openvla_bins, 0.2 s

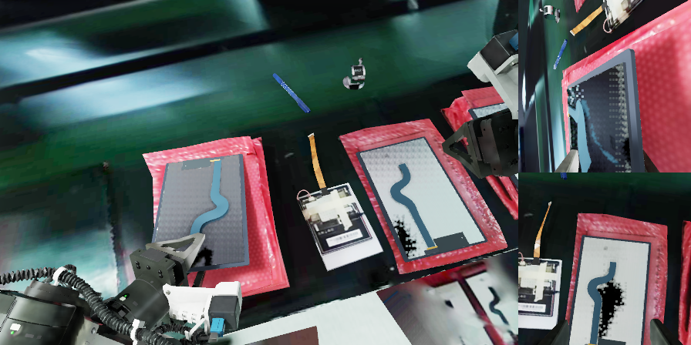R 287 -45 411, -13 -5 99, 94 -32 11, 59. L -89 119 450, 47 -38 80, 6 92 40, 42. Camera 564, -8 -47 -88

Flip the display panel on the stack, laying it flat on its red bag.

128 128 128 128 128 128 163 131 137 142 123 129 128 113
